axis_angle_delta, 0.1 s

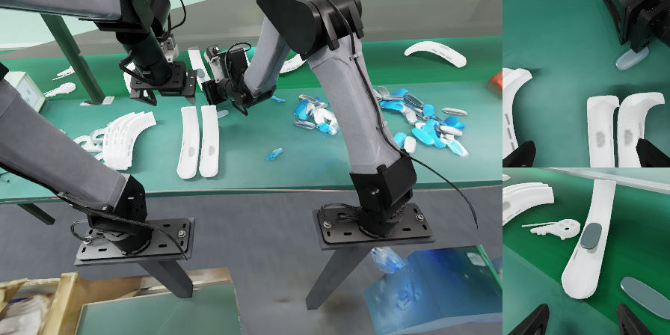R 492 98 33, 78 48 -39, 52 -85 -1, 65. L 298 172 125, 37 -2 -93, -7 -100 0, 91. Camera -203 4 458, 64 -1 -77, -5 -100 -3

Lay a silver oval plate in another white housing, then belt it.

right position: -2.3 -3.2 4.4; rotation: -0.53 0.85 -0.02 3.0; gripper: 9.2
left rotation: 0.39 -0.07 -0.92 0.1; gripper: 9.2
